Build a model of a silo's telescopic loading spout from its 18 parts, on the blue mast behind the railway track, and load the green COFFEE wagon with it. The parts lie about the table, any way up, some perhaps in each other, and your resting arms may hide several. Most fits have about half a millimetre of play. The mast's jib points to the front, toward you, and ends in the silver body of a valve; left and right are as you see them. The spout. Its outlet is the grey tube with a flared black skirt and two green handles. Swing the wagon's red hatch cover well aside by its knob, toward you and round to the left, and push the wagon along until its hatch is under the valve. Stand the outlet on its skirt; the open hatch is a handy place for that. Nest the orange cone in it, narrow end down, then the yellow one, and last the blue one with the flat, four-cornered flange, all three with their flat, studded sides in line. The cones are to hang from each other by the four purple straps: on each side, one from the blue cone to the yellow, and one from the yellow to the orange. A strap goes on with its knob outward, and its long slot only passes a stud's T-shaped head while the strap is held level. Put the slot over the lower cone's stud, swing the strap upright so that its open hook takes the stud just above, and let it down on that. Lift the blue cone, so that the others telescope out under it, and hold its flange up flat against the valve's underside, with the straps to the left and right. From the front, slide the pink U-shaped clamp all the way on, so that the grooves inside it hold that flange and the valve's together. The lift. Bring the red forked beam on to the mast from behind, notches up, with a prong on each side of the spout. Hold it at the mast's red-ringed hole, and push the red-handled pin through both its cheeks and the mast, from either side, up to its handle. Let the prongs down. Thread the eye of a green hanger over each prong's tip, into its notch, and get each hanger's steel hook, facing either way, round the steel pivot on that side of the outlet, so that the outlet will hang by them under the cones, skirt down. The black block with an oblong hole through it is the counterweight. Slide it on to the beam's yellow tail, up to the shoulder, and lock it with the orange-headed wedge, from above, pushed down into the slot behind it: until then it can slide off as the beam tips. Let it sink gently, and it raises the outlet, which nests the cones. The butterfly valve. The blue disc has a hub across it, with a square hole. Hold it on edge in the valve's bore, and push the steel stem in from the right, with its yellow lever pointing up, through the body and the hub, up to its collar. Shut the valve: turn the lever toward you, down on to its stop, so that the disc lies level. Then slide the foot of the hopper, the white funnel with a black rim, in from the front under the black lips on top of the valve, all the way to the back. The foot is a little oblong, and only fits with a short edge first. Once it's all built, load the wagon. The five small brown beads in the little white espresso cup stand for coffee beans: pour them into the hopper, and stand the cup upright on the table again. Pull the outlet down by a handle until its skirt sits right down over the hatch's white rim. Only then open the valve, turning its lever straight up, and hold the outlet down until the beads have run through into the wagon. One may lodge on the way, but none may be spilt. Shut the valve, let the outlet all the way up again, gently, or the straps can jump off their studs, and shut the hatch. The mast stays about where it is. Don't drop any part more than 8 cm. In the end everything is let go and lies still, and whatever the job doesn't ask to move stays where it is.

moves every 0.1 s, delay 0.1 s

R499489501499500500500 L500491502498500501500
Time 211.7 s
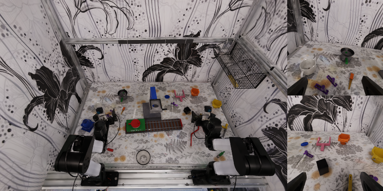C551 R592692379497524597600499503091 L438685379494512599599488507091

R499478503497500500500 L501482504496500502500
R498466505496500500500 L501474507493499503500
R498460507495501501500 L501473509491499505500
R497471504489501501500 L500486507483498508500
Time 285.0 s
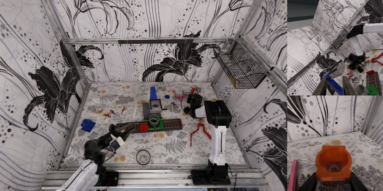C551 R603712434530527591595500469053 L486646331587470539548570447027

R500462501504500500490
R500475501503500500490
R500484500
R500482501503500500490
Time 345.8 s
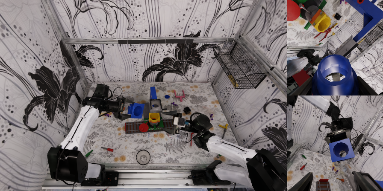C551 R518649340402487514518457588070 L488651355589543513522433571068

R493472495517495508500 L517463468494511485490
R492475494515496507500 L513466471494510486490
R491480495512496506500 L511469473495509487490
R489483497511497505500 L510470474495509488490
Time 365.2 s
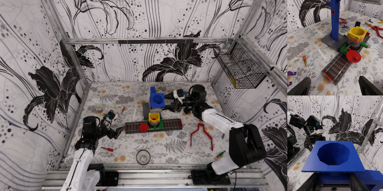C551 R523648366400503499499480598053 L464677352564542564571499430081

R496572503481500490490
R496572503481500490490
R496572503481500490490
R496572503481500490490
R497573503481500490490
R497573503481500490490
R496572503481500490490
R496573503481500490490
R500500500500500500490
hold
R499505502
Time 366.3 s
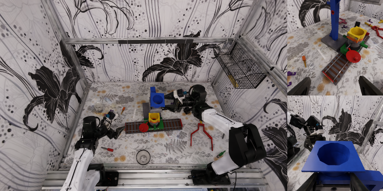C551 R523648366400503499498480598053 L464677352564542564571499429081

R499506502
R500502501
R500499501
R500493500
R500487500
R503477500
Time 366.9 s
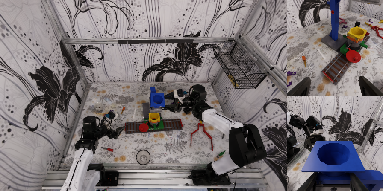C551 R523648367400503500499481598053 L464677352564542564571499429081

R505468501499500500490
R516472509496503499490
R527481517492506499490
R533492522488508498490
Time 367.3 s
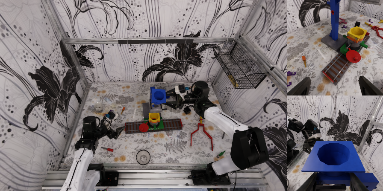C551 R526641369400504504503482598053 L464677352564542564571499429081

R533503522486508498490
R532508521485507498490
R531512521486506498490
R531519520486506498490
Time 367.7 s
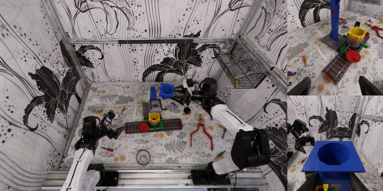C551 R538642377402507517516494598053 L464677352564542564571499429081

R529527518487505499490
R528532515487504499490
R524538510489502499490
R520544504490500498490
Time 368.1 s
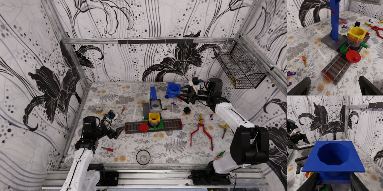C551 R548648383404512526527505596053 L464677352564542564571499429081

R517547500491499498490
R508549490493496499490
R501550483495493499490
R495547478496491499490
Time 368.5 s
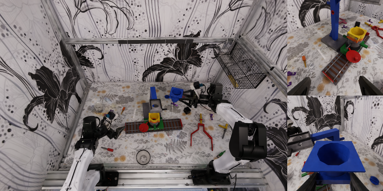C551 R554661384406517529531512594053 L464677352564542564571499429081

R485537474500488500490
R476530469503485501490
R471523467504484502490
R466513469506483503490
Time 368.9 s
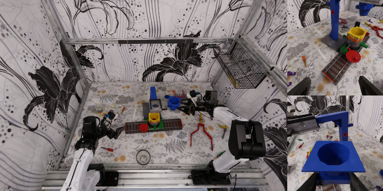C551 R551673377405521522525512596053 L464677352564542564571499429081

R466505472507483504490
R462499476508483505490
R461496478508484505490
R472495484505488505490
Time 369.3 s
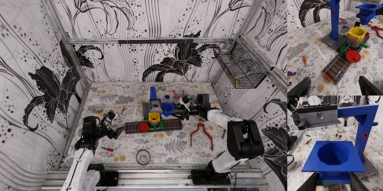C551 R540677370403521510512506599053 L464677352564542564571499429081

R475495490503490504490
R476496494502492504490
R474498495501491503490
R480500496500493503490
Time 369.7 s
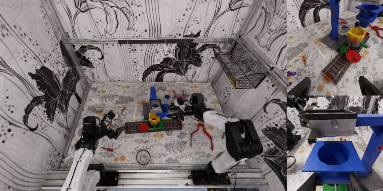C551 R532675367402519504504500600053 L464677352564542564571499429081

R484502500498495502490
R486500503499496502490
R485500502499496502490
R485500502499495502490
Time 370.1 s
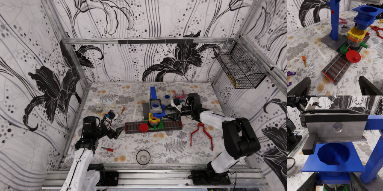C551 R528676367402519502502500600053 L464677352564542564571499429081

R486498503500496502490
R486497503500495502490
R486497503500496502490
R487497503500496502490
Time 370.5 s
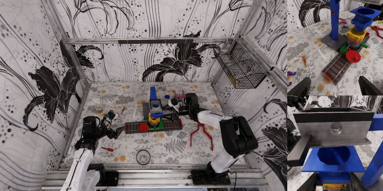C551 R525677368402519501501500600053 L464677352564542564571499429081

R490498501500496502490
R493498501500496502490
R494497501500496502490
R494498500500495502490
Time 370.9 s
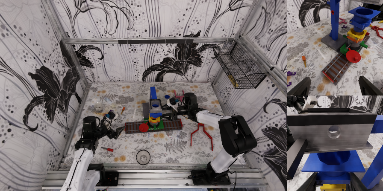C551 R523677368402519501501500600053 L464677352564542564571499429081

R494498500500495502490
R496498498500496502490
R498498496500496502490
R499498496500497502490
